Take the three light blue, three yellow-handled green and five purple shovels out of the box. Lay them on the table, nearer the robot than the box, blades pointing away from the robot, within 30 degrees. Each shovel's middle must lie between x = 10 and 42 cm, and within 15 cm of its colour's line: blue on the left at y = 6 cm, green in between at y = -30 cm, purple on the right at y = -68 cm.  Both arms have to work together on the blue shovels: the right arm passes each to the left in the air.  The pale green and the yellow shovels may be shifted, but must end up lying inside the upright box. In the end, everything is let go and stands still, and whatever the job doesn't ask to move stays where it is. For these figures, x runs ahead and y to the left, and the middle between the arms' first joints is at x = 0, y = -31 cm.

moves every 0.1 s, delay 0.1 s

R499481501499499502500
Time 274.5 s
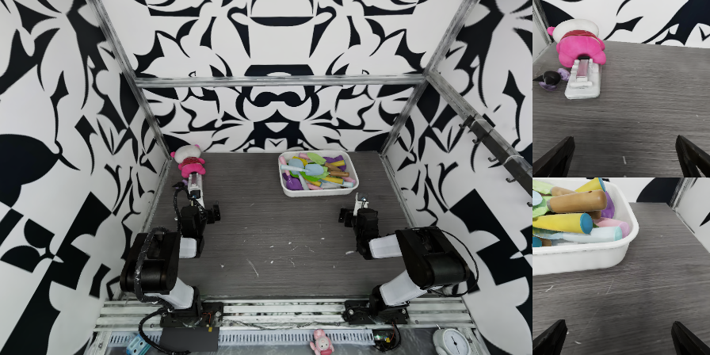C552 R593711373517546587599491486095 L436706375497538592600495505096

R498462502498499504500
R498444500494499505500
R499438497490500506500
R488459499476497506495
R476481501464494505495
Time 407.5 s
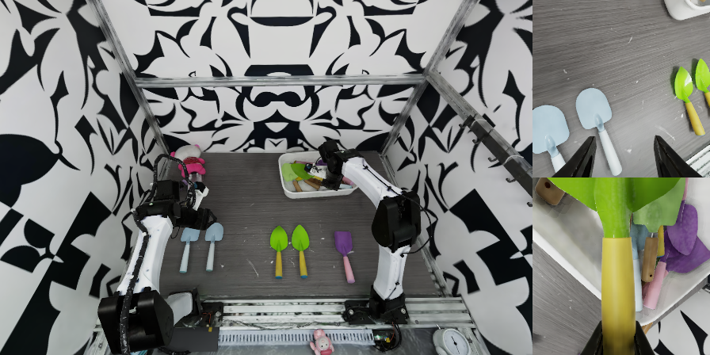C552 R568693394520591536540459582025 L449683344540583540590471468055

R442507434495530522490
R444506432494530521490
R445505432493530519490
R445507434491530516490
R446509435490530514490
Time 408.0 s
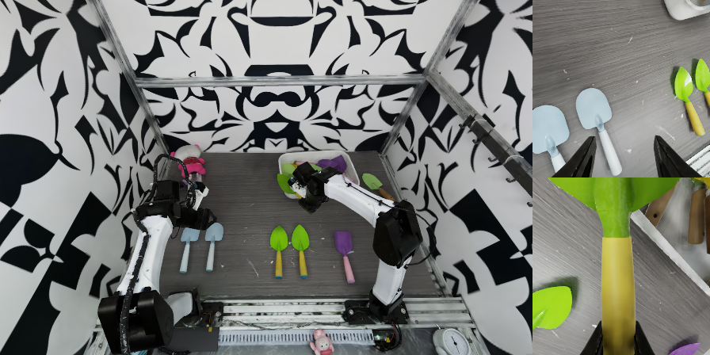C552 R542699366507597524572478566025 L449683344540583540590471468055

R444511437489531512490
R443514437488531509490
R444516437487531506490
R444516437487531503490
R447514436487532501490
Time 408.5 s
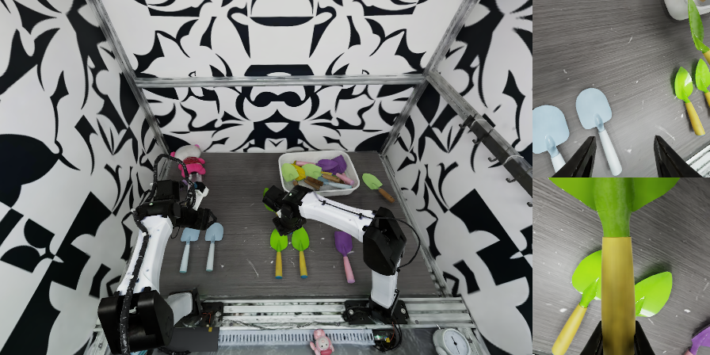C552 R517703342501599512590493544025 L449683344540583540590471468055

R449511435488533499490
R454513439489532497490
R459516441490531494490
R476529457492526493490
R490540470494520493490
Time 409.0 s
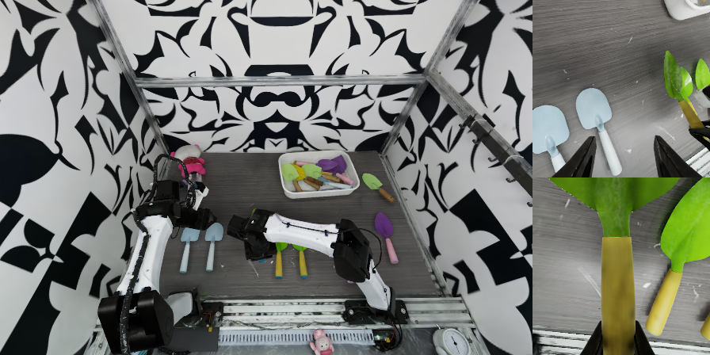C552 R494709318502600501599498516025 L449683344540583540590471468055

R503542484496514494490
R506541494498510496490
R504532497498506498490
R502524499499503499490
R502515499499502499518
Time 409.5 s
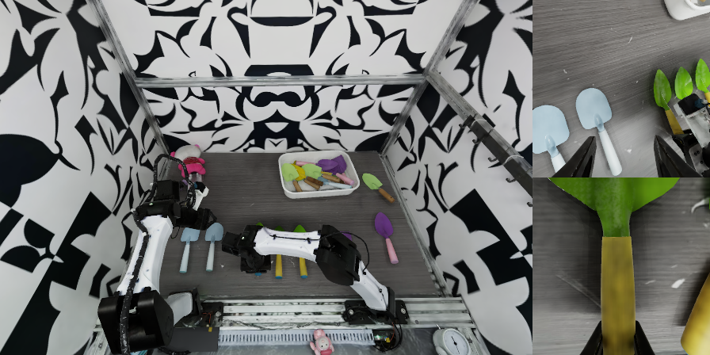C552 R492722312507600497600494503025 L449683344540583540590471468055

R504511499499502498518
R506510498498501497516
R508509497498501496500
R509509497498501496500
R509509497498501496500
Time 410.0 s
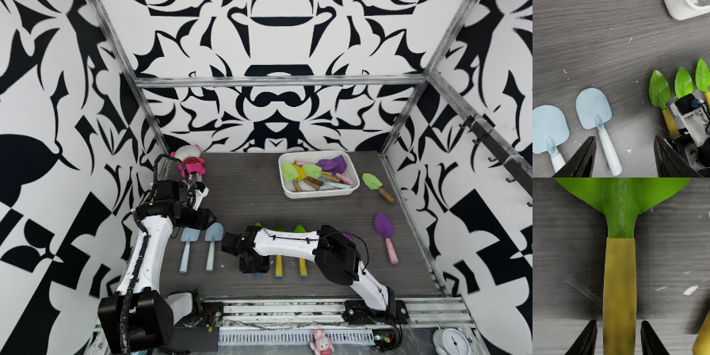C552 R491723313504600498600496502041 L449683344540583540590471468055

R507486497498501497500
R504463498499501499500
R504443498499497501500
R505431497500493502500
R526433509500490502500
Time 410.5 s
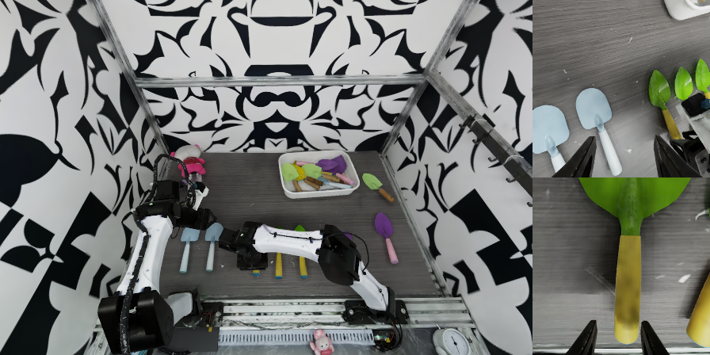C552 R488715314501600498600499503041 L449683344540583540590471468055

R544439521500489502500
R556454540502492504500
R558467553504494506500
R555477555505495506505
R549481555507494507500
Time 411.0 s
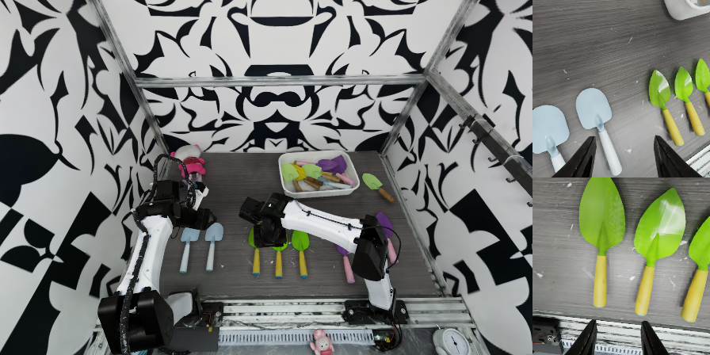C552 R503694328493600503599507508042 L449683344540583540590471468055

R547480553508494507500
R547479553509494507500
R546472556512494507500
R544467558514494507500
R544471558514494504500
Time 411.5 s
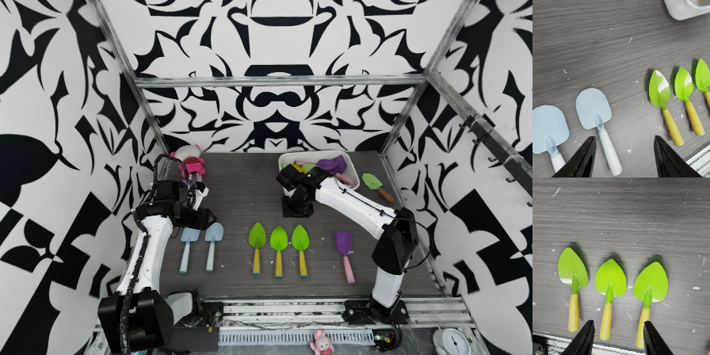C552 R524687353486598514599513508046 L449683344540583540590471468055

R544474559514494503500
R544479560513493501506
R545485560512492499506
R544486560512491497505
R544488560511491496500
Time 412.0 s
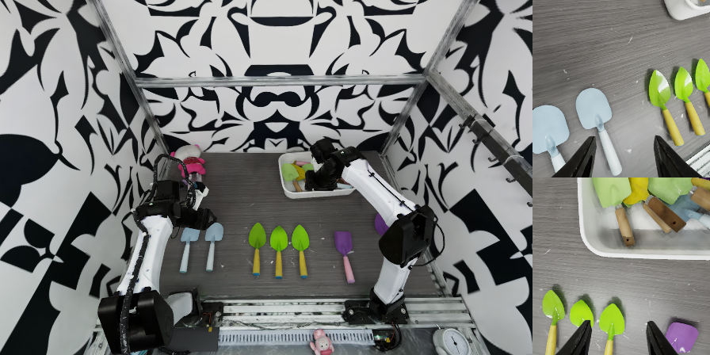C552 R543678375484594529599514510051 L449683344540583540590471468055

R544488555510491495500
R544487549509490494500
R537490540507490494500
R531492534505490494500
R517498519503492495500
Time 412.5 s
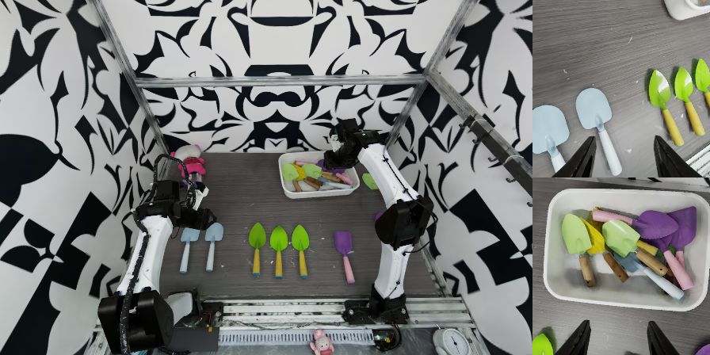C552 R564672400489590543599504516053 L449683344540583540590471468055

R506502508501495496500
R499505500499497498500
R498504499
R498504499
R498504499
